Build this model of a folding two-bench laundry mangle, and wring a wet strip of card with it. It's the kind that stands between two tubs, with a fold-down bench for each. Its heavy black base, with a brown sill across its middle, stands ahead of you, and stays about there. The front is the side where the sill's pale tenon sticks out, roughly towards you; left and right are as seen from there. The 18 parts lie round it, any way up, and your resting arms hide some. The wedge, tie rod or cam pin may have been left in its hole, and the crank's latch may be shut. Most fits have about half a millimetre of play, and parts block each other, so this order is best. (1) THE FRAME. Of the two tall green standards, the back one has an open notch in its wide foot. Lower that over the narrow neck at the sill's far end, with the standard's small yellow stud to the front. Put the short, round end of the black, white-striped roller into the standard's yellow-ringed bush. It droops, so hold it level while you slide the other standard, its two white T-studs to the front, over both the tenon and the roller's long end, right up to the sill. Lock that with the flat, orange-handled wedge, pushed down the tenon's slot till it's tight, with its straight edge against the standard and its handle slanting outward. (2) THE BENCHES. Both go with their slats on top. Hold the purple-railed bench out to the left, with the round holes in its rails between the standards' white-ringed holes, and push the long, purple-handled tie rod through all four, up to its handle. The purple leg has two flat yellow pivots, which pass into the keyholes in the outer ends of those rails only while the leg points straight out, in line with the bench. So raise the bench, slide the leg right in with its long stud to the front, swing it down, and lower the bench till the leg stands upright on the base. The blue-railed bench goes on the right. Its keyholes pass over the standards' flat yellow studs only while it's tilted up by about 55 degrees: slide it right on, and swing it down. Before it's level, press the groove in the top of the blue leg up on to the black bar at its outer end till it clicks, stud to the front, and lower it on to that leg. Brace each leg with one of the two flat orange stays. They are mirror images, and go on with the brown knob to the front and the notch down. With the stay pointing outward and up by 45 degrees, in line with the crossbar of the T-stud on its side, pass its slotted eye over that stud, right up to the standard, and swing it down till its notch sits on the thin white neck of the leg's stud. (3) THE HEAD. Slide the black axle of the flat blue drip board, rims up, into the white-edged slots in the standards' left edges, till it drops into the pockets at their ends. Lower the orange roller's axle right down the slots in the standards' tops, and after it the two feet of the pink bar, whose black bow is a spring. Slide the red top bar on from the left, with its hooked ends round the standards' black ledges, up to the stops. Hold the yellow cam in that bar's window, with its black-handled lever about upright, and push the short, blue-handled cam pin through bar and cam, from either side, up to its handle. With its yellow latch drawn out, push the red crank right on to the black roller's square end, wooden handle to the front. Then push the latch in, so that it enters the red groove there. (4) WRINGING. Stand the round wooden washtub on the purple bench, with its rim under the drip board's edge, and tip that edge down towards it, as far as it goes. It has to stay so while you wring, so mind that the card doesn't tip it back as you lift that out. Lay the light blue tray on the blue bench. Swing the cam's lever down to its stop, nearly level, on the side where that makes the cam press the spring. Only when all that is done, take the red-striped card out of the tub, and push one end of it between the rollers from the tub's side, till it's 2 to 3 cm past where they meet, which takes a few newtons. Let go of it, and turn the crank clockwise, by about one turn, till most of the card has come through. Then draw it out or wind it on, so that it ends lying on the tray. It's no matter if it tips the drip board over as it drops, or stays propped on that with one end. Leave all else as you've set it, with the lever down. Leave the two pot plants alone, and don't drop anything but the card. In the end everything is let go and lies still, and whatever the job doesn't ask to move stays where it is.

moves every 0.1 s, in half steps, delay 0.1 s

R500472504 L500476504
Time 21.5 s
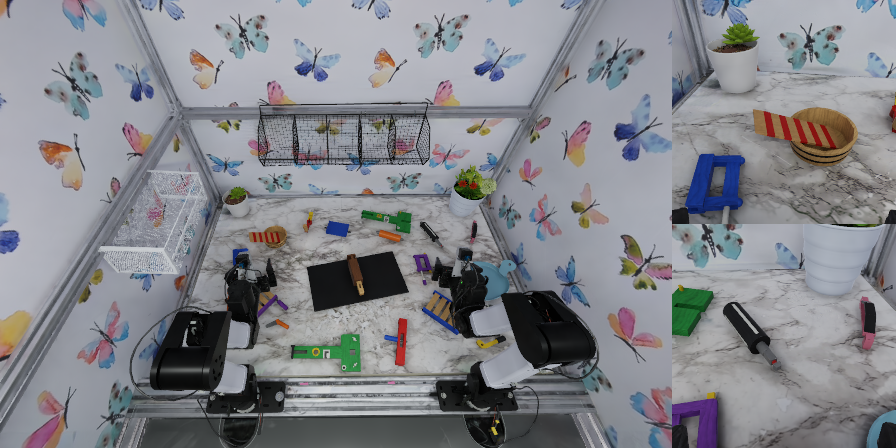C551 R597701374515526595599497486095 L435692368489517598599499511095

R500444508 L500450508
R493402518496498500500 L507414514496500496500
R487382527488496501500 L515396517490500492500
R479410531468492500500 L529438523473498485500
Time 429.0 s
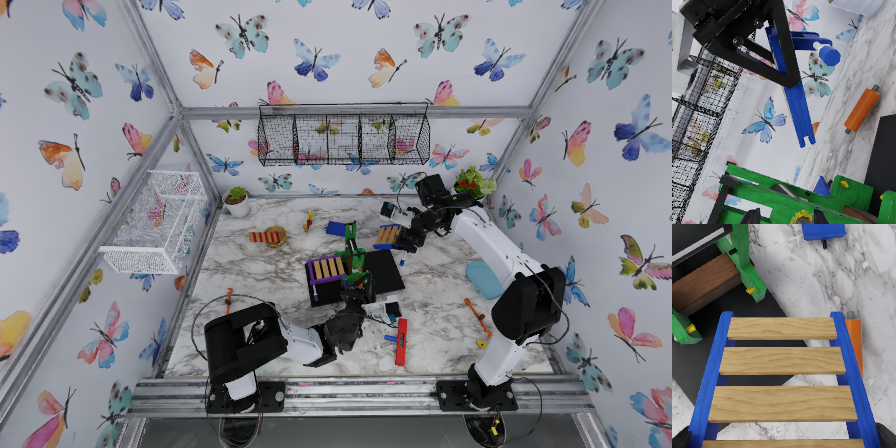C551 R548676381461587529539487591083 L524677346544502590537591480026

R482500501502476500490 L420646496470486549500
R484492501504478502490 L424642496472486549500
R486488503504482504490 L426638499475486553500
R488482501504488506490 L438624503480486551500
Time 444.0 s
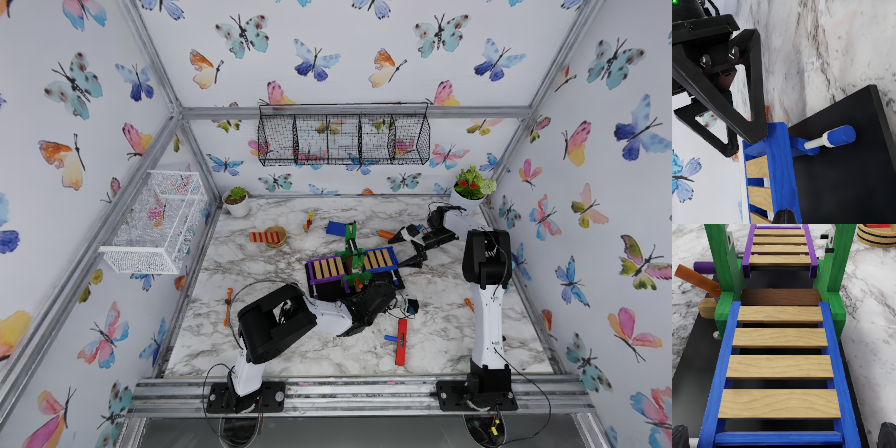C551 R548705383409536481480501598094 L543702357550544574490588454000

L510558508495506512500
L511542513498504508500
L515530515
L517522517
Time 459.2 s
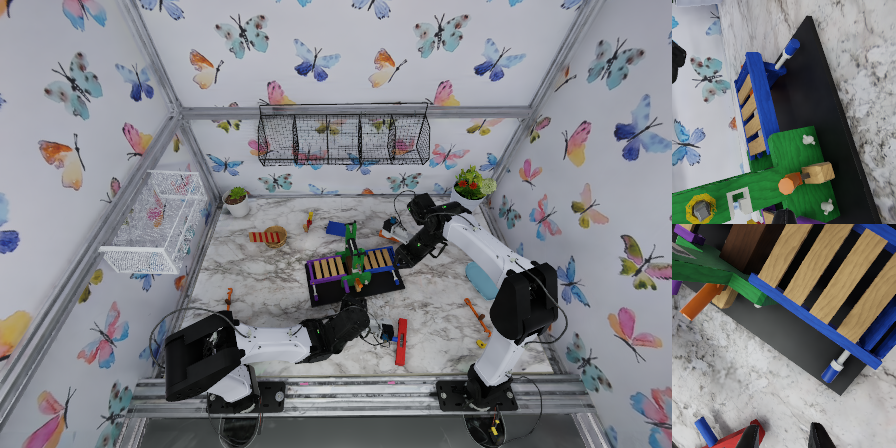C551 R548689361463593500572528563026 L522694337547548574483587454000

R521526523515554473500
R521524523517554473500
R521522521519554473500
R519520521523550475500
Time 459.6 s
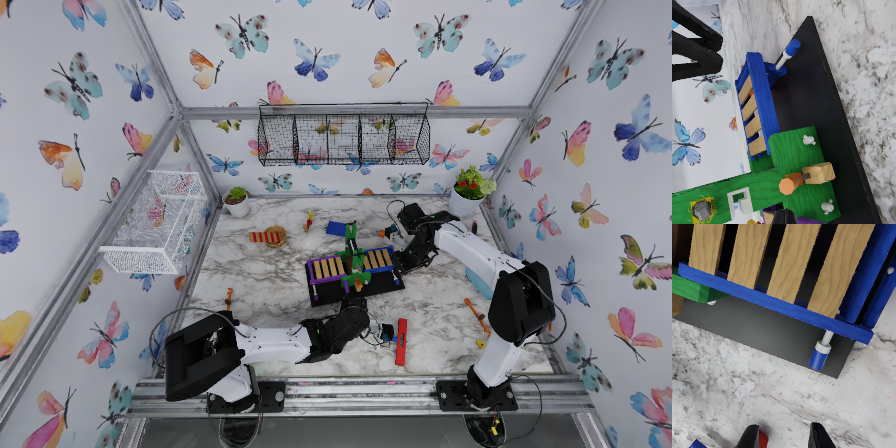C551 R550696359479598503588518544026 L522694337547548574483587454000

R517518523525548477500
R515518523527544479500
R513512531527532485500
R510510533526522491500
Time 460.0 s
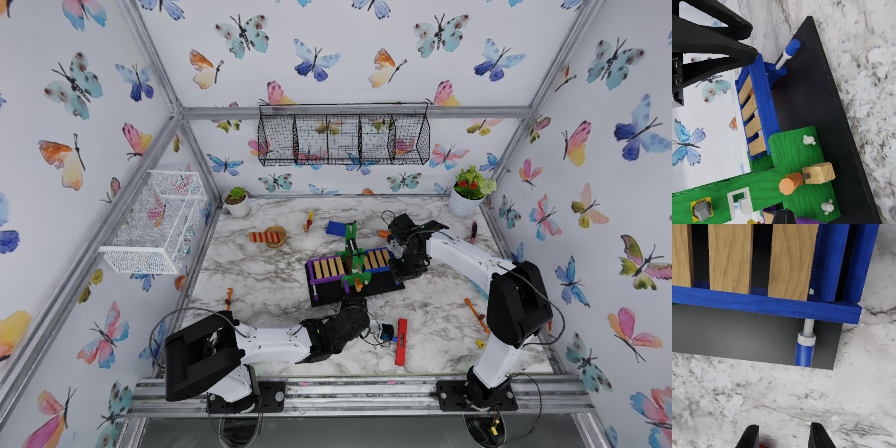C551 R551703356492599506596506526026 L522694337547548574483587454000

R508506534524514495500
R506504532522510497500
R504502532520506497500
R505504530518506497500
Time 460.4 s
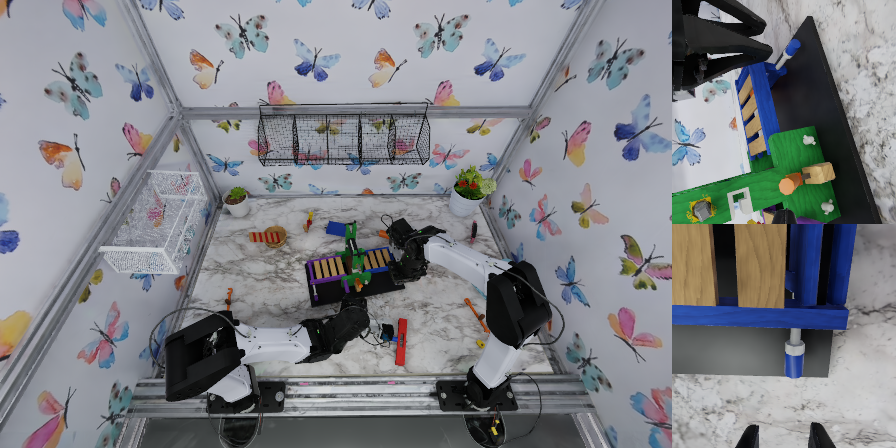C551 R552706357494599509598504520026 L522694337547548574483587454000

R507508528518504497500
R507510526516504495500
R507508526516504495500
R507502528516504495500
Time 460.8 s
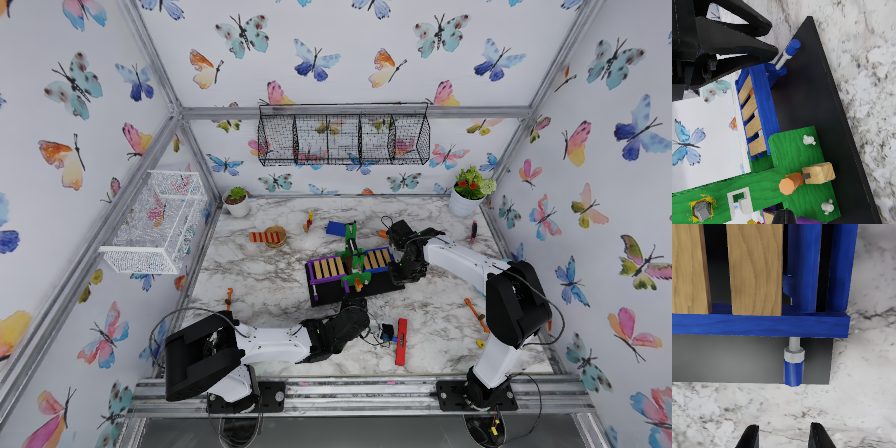C551 R552707357494599510598504519026 L522694337547548574483587454000

R507500526514502497500
R507500524514502495500
R507500524514502495500
R505502522514502495500
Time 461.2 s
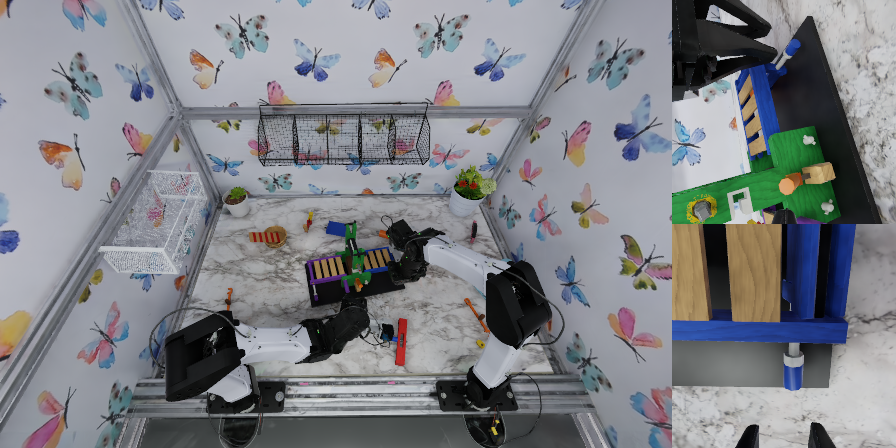C551 R552707358494599512598503519026 L522694337547548574483587454000

R505500520512502497500
R503498514508502498500
R502496510
R500496506
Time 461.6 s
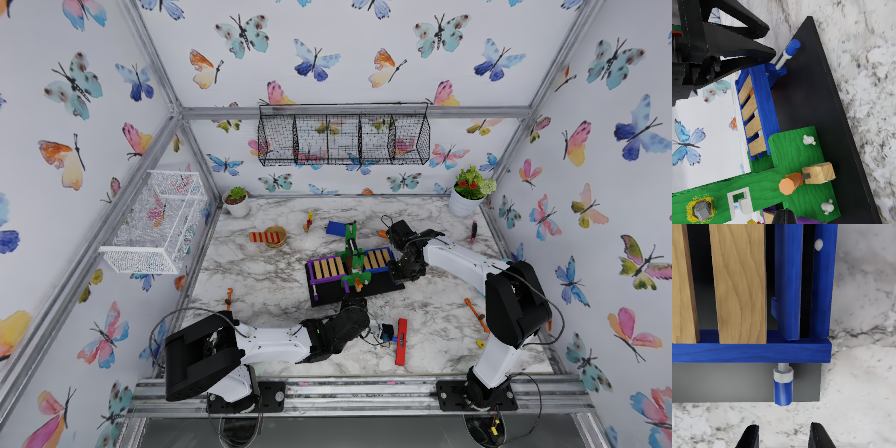C551 R552708360496599516598501518026 L522694337547548574483587454000

hold
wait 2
R502510500
R504524502
R502524502
